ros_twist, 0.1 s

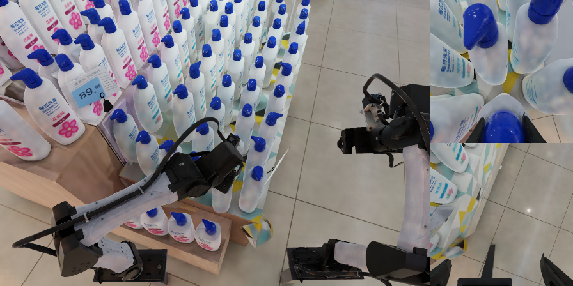R 267 -353 303, 46 -1 -89, 1 -100 2, 92. L 230 16 222, 52 -30 -80, -53 -85 -3, 37. Camera -104 33 895, 54 1 -84, -1 -100 -2

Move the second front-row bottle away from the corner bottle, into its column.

right_twist: {linear: {x: 0.000, y: 0.000, z: 0.000}, angular: {x: 0.00, y: 0.00, z: 0.00}}
right_gripper: {position: 0.092}
left_twist: {linear: {x: 0.045, y: 0.070, z: 0.011}, angular: {x: -0.07, y: 0.00, z: 0.01}}
left_gripper: {position: 0.020}
